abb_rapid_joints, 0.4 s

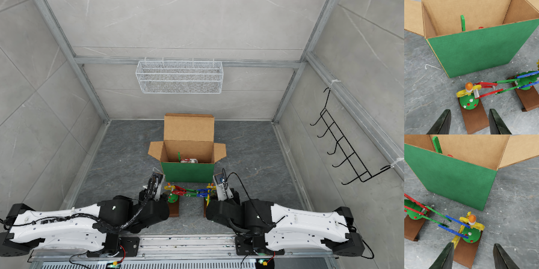R joints 80 51 48 -54 45 47, 152 -120 201, 76 25 -60, 33 -94 1, 43. L joints -82 58 51 -51 -46 -50, 153 90 207, 76 -27 -59, -32 -95 2, 44. Camera -124 -42 876, 65 -2 -76, -1 -100 2
T_ROB_R: MoveAbsJ [80.4,51.3,47.9,-54.5,45.0,47.4], vmax, fine, tool0;
T_ROB_R: g_MoveTo 43.1;
T_ROB_L: MoveAbsJ [-81.7,58.2,51.3,-50.7,-45.6,-49.7], vmax, fine, tool0;
T_ROB_L: g_MoveTo 44.3;

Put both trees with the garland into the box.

T_ROB_R: MoveAbsJ [72.3,52.9,43.5,-41.3,40.9,38.6], vmax, fine, tool0;
T_ROB_R: g_MoveTo 44.0;
T_ROB_L: MoveAbsJ [-75.0,60.5,47.3,-39.8,-43.1,-42.3], vmax, fine, tool0;
T_ROB_L: g_MoveTo 44.4;
